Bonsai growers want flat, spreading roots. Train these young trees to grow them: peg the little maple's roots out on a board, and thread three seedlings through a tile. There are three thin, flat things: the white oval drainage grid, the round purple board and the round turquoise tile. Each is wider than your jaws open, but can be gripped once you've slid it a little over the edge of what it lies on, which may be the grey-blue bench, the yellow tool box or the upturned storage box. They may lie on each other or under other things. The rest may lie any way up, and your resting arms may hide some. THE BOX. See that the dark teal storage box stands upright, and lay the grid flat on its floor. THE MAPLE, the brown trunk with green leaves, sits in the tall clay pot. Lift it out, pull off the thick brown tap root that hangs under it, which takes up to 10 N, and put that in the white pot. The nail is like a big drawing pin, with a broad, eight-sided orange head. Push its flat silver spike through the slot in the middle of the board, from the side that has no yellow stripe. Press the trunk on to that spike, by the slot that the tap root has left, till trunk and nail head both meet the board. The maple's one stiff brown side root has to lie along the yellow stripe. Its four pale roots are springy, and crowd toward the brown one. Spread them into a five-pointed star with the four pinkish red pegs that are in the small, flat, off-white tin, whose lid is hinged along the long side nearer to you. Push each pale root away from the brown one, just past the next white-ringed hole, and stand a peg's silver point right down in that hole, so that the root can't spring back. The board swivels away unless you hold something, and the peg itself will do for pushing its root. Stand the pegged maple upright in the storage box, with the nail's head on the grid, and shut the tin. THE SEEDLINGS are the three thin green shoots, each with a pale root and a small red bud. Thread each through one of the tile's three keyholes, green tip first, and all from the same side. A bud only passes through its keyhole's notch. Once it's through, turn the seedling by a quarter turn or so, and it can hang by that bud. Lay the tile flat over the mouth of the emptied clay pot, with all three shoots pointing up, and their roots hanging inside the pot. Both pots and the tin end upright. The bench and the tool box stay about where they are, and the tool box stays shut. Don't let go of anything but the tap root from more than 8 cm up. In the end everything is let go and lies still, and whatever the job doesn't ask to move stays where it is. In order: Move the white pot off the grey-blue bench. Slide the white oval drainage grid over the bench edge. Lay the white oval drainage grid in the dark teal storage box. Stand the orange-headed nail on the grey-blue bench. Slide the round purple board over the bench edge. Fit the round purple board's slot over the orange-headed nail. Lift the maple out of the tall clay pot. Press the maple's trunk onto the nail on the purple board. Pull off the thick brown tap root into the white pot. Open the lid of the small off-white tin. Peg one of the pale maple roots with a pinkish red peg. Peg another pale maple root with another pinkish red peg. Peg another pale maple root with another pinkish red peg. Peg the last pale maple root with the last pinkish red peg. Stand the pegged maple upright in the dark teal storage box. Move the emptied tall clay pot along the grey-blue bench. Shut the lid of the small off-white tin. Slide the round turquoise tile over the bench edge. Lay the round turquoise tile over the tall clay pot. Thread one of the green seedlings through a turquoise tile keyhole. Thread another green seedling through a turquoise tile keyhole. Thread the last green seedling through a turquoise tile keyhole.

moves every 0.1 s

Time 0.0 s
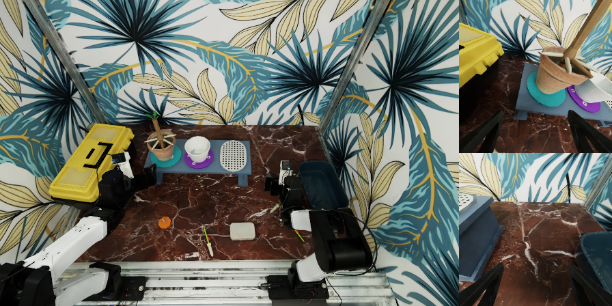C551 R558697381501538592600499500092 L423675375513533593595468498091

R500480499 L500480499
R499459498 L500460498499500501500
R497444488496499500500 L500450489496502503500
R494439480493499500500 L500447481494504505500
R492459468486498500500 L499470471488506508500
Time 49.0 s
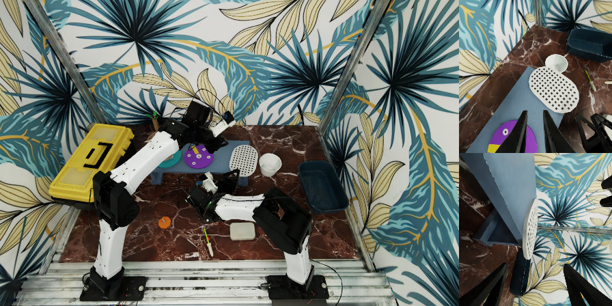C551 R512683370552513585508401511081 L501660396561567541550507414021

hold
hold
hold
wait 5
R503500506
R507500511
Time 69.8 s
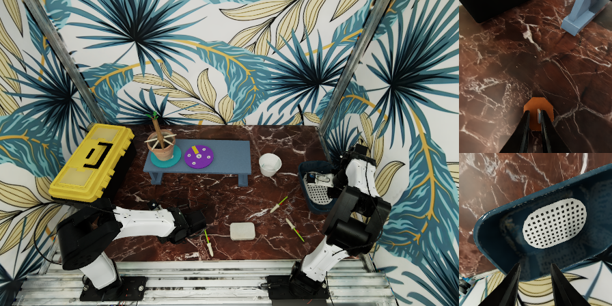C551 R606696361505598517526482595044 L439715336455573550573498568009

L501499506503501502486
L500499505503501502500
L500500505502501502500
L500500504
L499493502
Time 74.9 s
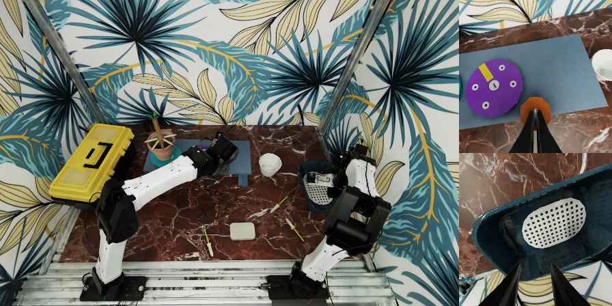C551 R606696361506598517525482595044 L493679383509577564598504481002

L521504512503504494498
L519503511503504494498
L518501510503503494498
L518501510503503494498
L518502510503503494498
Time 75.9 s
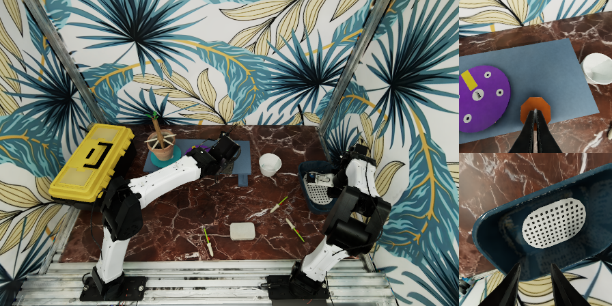C551 R606696361506598517525482595044 L498680386515575564598499478003

L500498501
hold
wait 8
L498508501
L497514502
L497517502
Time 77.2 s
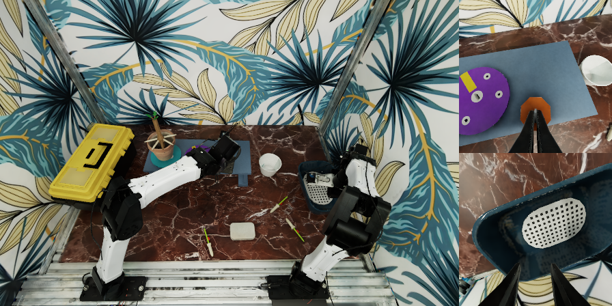C551 R606696361506598517525482595044 L498681387515575565598499478003

L498519501
L499512501
L501508501
L500506501501499500533
L500507500500499500533
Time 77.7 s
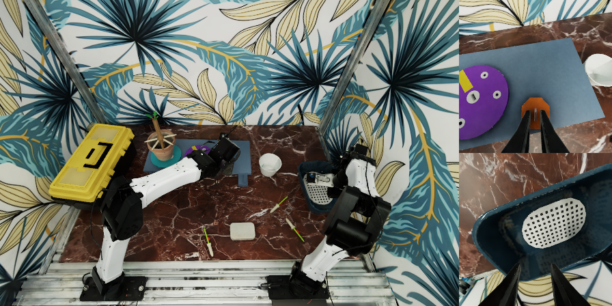C551 R606696361506598517525482595045 L498683387515574565598499479023

L499507500500500501522
L499509498
L498508498
L499505499
L498491492
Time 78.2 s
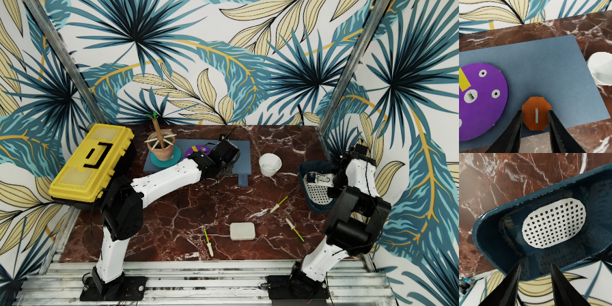C551 R606696361506598517525482595045 L497684387515574565598499479034

L497479485
L495469478
L492458472
L495459476
L497465483
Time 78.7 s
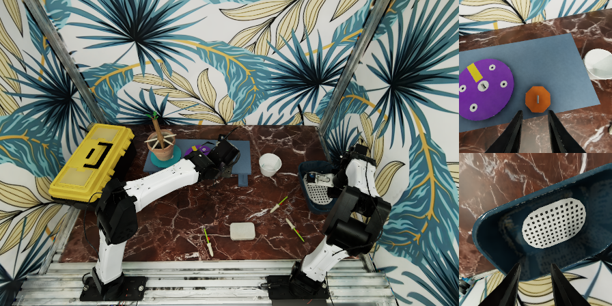C551 R606696361506598517525482595045 L496679382513575565598501479034

L497476490
L498482493
L499482494
L499482494
L500482495
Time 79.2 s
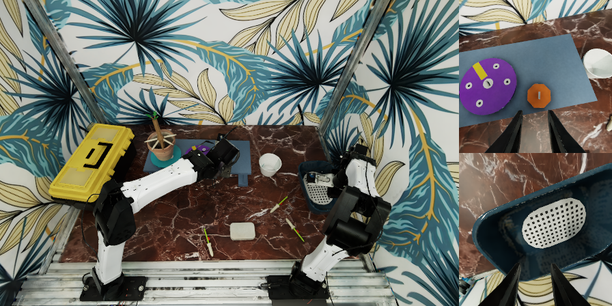C551 R606696361506598517525482595045 L495677381513576564598501479034

L501484496
L501489498
L501496500
L500503500
L500504500
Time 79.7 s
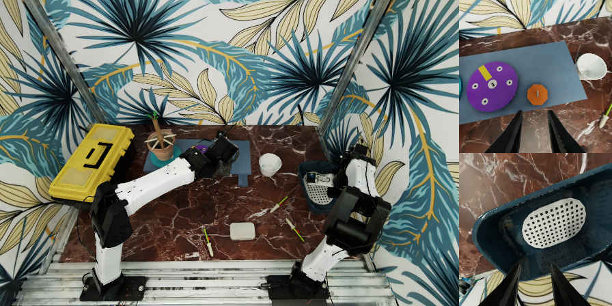C551 R606696361506598517525482595045 L495673380515574566598500479034

L500504501
L500504501
L500504500
L500504500
L500504501
L500503501
L500503500
R489495501504498501500 L494499511499499500516
R478491502508497501500 L488494521499499501516
R468488503511495502500 L484494532498499501509
R463488503512495503500 L479499541497499501500
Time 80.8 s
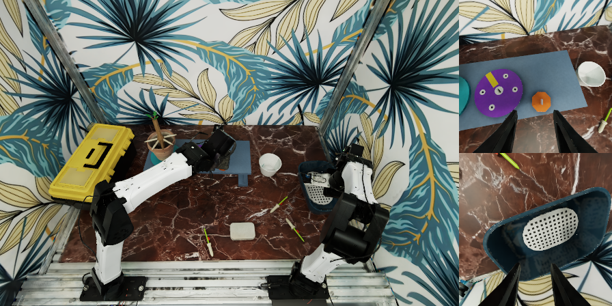C551 R599692361505597524521475595045 L492668386514572568598498482050

R472492504510497503500 L482510533495500503500
R469495505511497504500 L484518530493502504500
R464495505512496504500 L487520529493503503500
R462496504512496504500 L489518528494503502500
R460493507514495504500 L486519530494502502500
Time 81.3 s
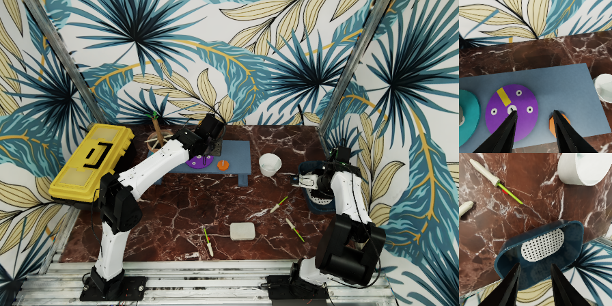C551 R585688362501593537514463592045 L485670399511575565599498485050

R460493509516496505500 L484520531494501502500
R461495508515496505500 L486520529494502502500
R460494509516496505500 L487523526494502502500
R459493510517496505500 L488525525494502502500
R462494510516496504500 L490524522495502502500
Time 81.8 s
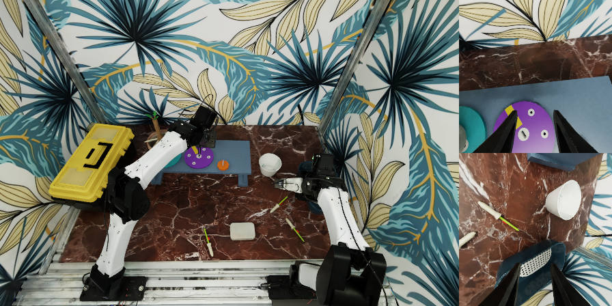C551 R569686362494584553507447585045 L479674411509577563599499487050

R462493511516496504500 L491525521495502501500
R462493512517497504500 L490526519495502501500
R467494511515498504500 L491523517496502501500
R467494511516499504500 L495520511496502501500
R466492513517499504500 L498515506497503501500
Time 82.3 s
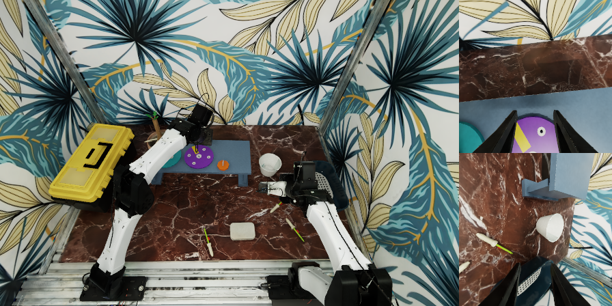C551 R552684363485574565502434575045 L475680417508579561599499487050

R468494512516499503500 L501511503497503500500
R467493513517499504500 L501510502497503500500
R466491514519500504500 L501510502497502500500
R469491513518500504500 L500511503498502500500
R468490513519500505500 L499511502
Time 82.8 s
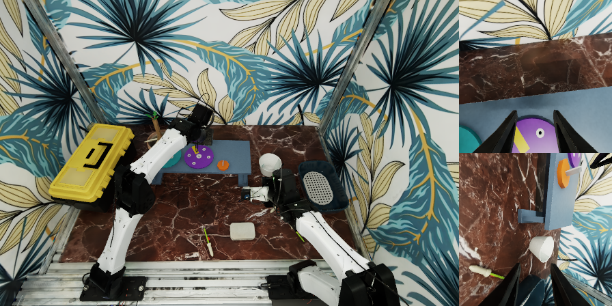C551 R536685364477563574497423564045 L476680418510579560599499485050

R467488515520500505500 L498509501
R472489514518500505500 L499507501
R469491514518500505500 L500507500
R467492514519500505500 L501505500
R474493512516501505500 L501502500
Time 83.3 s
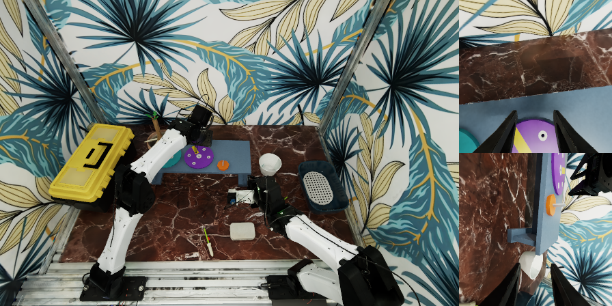C551 R521685365470550582494414550045 L475683417510580559599499485050

R470492511517500506500 L501499501
R469488512519500507500 L501498501
R476489511516501506500 L501498501
R472490509517499506500 L501496501
R470488510519499507500 L501496501
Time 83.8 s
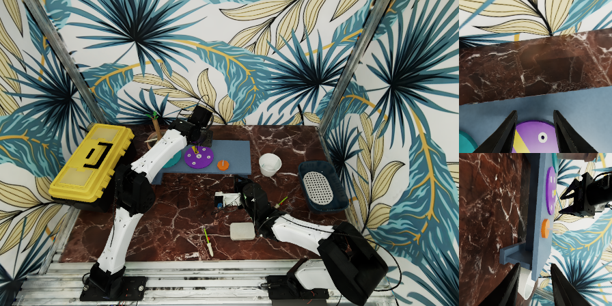C551 R509685367465537586495407537045 L475683418510580559599499485050

R476490508516499506500 L500497500
R473492506517498506500 L500497500
R471488507519498507500 L500497500
R464491507520497507500 L500497500
R465490506520497507500 L500498500
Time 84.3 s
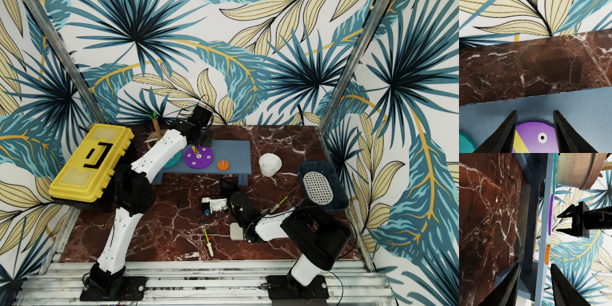C551 R495691367457526587492404525045 L476683418510580559599499485050

R476479508518499508500 L500498500
R480473509518500510500 L500498500
R483475508516500509500 L500498500
R483484506514500508500 L500498500
R490489504510500506500 L500498500
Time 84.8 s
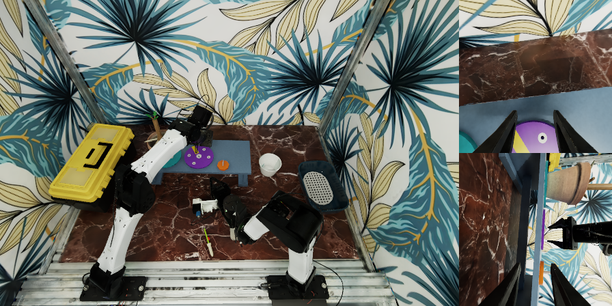C551 R486690368453513587495401512045 L476683418510580559599499485050

R492489503509501506500 L500498500
R493488503509501506500 L500498500
R492490503509500505500 L500498500
R492493502508500504500 L500498500
R493493502507500504500 L500498500
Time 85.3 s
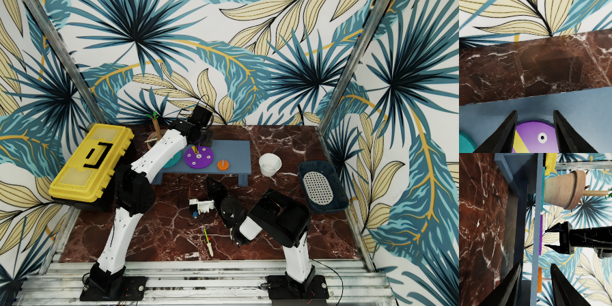C551 R483690369452507587497400506045 L476683418510580559599499485050

R492493502507500505500
R495493501506501505500
R498494501505501504500
R500494501504501504500
R501493502504501504500
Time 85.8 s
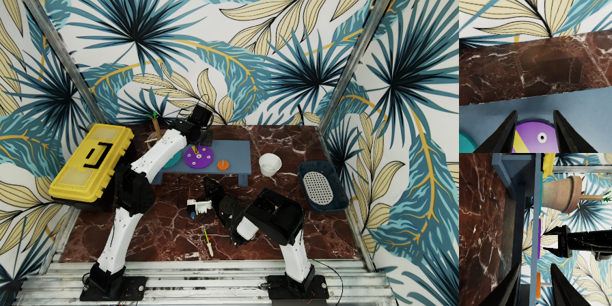C551 R481689369451504587498400503045 L476683418510580559599499485050

R501494501504501504500
R502495501503501503500
R502496501503501503500
R502495501502501502500
R502497501
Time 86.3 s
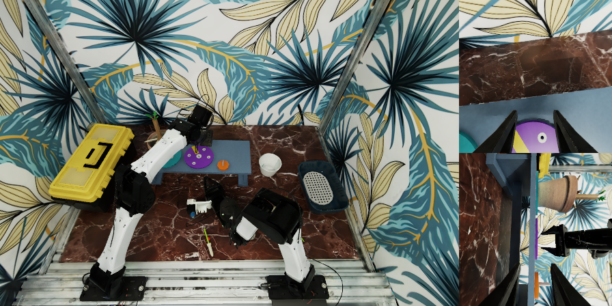C551 R481688369451500587500400500045 L476683418510580559599499485050

R501498501
hold
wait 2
L499505500
L498509501
L498512501
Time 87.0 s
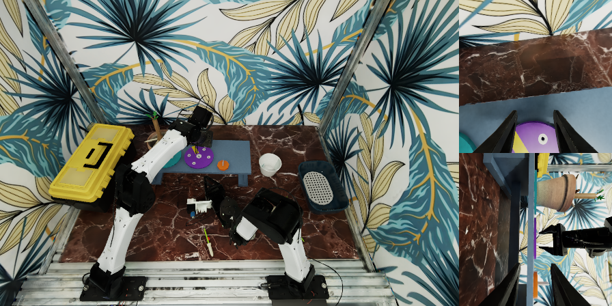C551 R481688369451499587501400500045 L475685418509581558599500485050

L498508501
L499502502
L499499502503500499500
L498498501503500499500
L497500498
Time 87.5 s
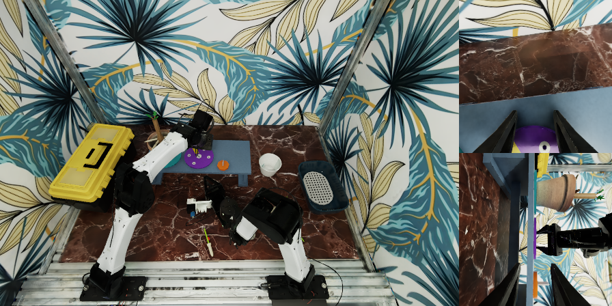C551 R481688369451499587501400500045 L475688418509581558599500485050

L497501496
L497501496
L497501497
L497501497
L497501497
L497501497
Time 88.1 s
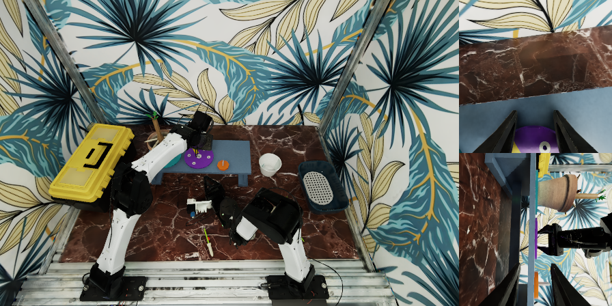C551 R481688369451500587500400500045 L475688417510580560599499485050

L497501496
L497501497
L498501497
L499501498
L499501498
L499501498
L499501498
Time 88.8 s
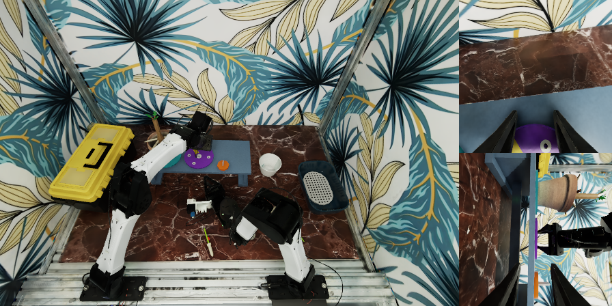C551 R481688369451500587500400500045 L475688417509580560599500485050

L499501498
hold
hold
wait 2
L499502498
L499503496
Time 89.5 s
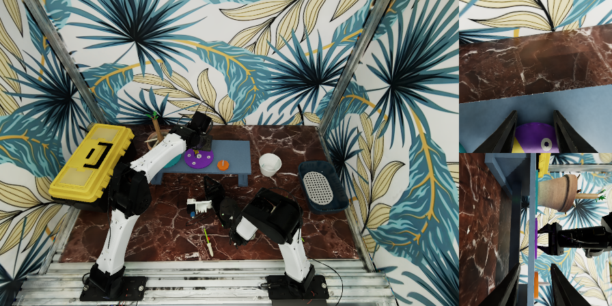C551 R481688369451500587500400500045 L474688416509580559599500485050

L499503494
L499504493
L500505491
L500505489
L499505485
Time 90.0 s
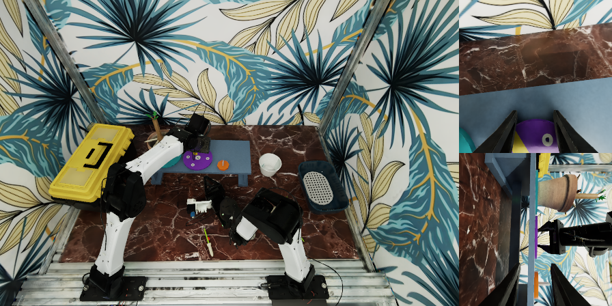C551 R481688369451500587500400500045 L473688413510579560599499485050

L499506484
L500506486
L503507488
L505508489
L505508487
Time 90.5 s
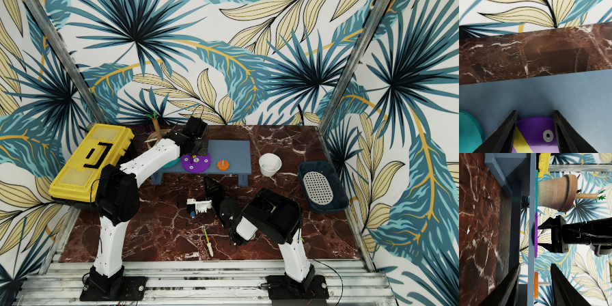C551 R481688369451500587500400500045 L471687409509579561599499486050

L505508486
L505508486
L505509486
L505509488
L506509490497501501500
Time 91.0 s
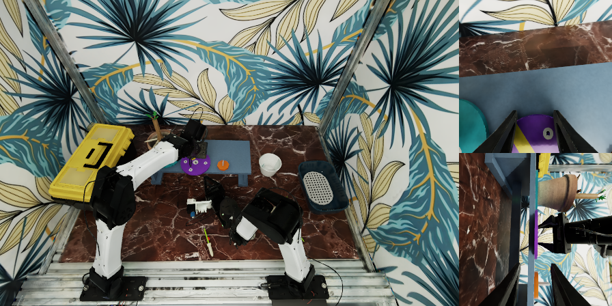C551 R481688369451500587500400500045 L470687406509578561599499487050

L507509493497501501500
L507509493497501501500
L507509493497501501500
L507509493497501501500
L506509494497501500500
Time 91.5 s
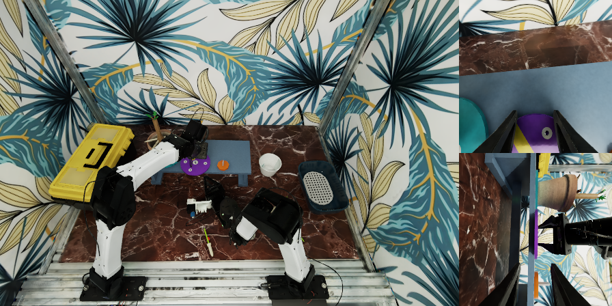C551 R481688369451500587500400500045 L471687406508578562599500487050

L505509495497502500500
L503509496497502500500
L503508497497501500500
L503508497
L502508497
L503508497
L503507497
L503507498
L503506498
L503506498
L503506498
L503506498
L502506499
L502505498
L502505498
L502505498
L502505498
L502505498
L502505498
L502505498
L501503497499501500500
L500501496500500500500
L499501493
L499502491
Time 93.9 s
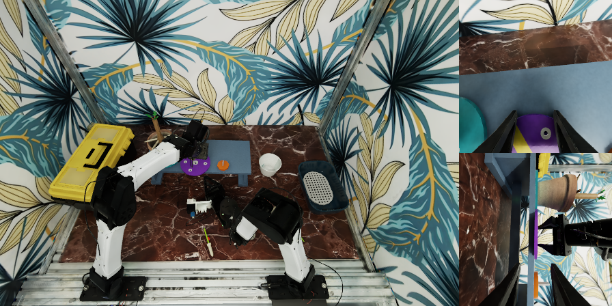C551 R481688369451500587500400500045 L471687406508578562599500487050

L500503489
L499503487
L499503487
L499503487
L498503488
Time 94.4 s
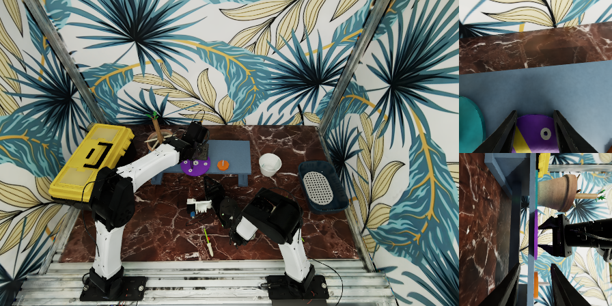C551 R481688369451500587500400500045 L471687405508577563599500487050

L498503489
L498503489
L498503489
L498503489
L498503489
L498503489
L498503489
L498503489
L498503489
L498503489
L499502491498500500500
L499501494500500500500
L500500495
L500500492
L500500490
L500500490
L500500490
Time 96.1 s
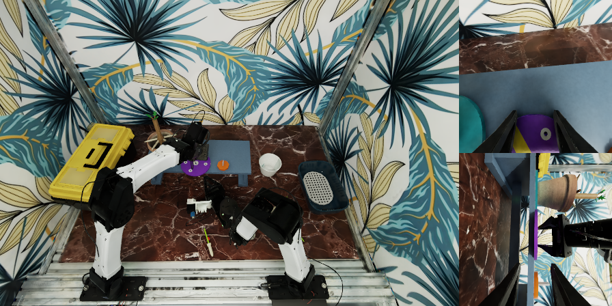C551 R481688369451500587500400500045 L471687405508576564599500488050

L500500490
L499500490
L499500491
L499500491
L499500490
L499500490
L499500490
L499500491
L499500491
L499500491
L499500490
R495500499500503500500 L499496495
R489500499500507500500 L500493500500500500500
R483501498500510501500 L500487500
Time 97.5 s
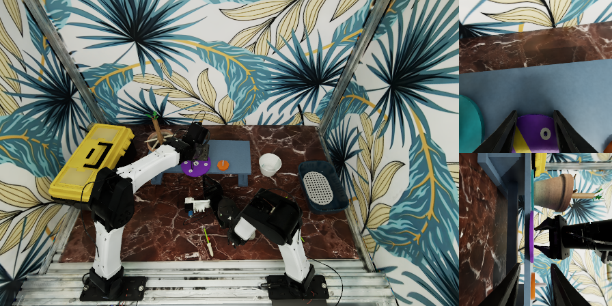C551 R479685369454497589503400498045 L472687404508577563599500487050

R481506498498512499500 L498481501
R491516500496511496500 L496474502
R500524502495508494500 L495466504503498500500
R505525503495506494500 L496466509505497499500
R504524502496504494500 L497465516508496499500
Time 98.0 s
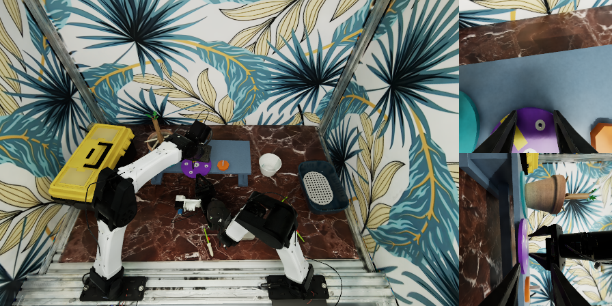C551 R474682368461495592506400497045 L474687400510583555599500483050

R502522501496502494500 L497463522510495498500
R501521501497502495500 L497462525511494497500
R500518500497501496500 L499459524511494495500
R500511500498500497500 L499455523511493494500
R499502500 L499449512509493492500
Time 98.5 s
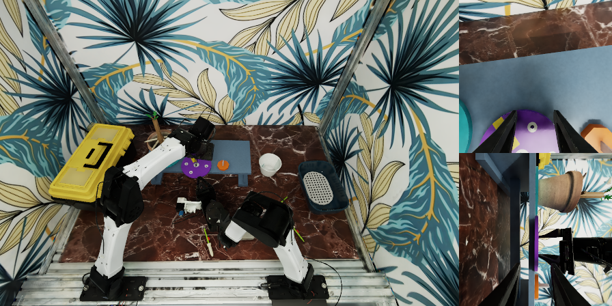C551 R475688369463500593500400501045 L478686401511586550599497483050

R499498499 L497443501507492491500
R499498499 L491443489507492491500
R499497499 L486442483508492491500
R499497500 L480439479510492491500
R499497499 L477434482512491490500
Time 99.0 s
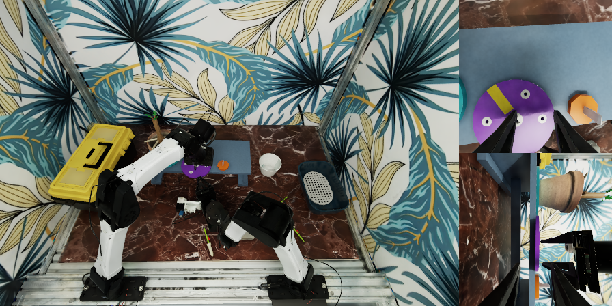C551 R475689369463501593500400501045 L477684388514591539599490487050

R499497499 L479435489515492491500
R500497500 L481442495515492492500
R500498500 L482450499515493494500
R500497500 L483454503515493494500
R500497500 L484455506516494495500
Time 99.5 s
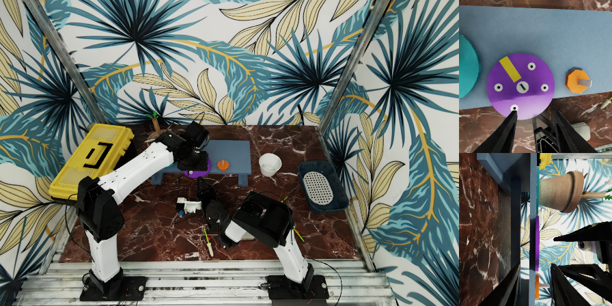C551 R475689369463501593500400501045 L474679378516592537599486491050

R500498500 L485453510517494494500
R500498500 L487452511518494494500
R500498500 L487452512518494494500
R500498500 L488452513518494495500
R500498500 L488452513518494495500
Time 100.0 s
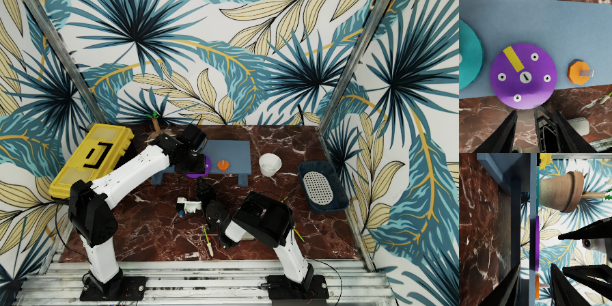C551 R475689369463501593500400501045 L473678374517592536599485492050

R500498500 L488454515518495495500
R500498500 L488455517518495495500
R500498500 L488456519518495495500
R500498500 L489456520518494496500
R500498500 L489456521518494496500
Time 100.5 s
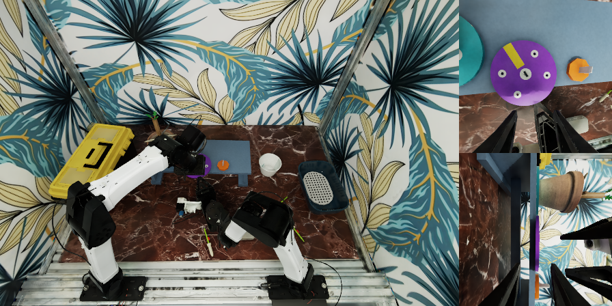C551 R475689369463501593500400501045 L472678373517592536598485492050

L489455521518494496500
L490457521518495496500
L493463519516496496500
L496474516512496497500
L497488513507497499500
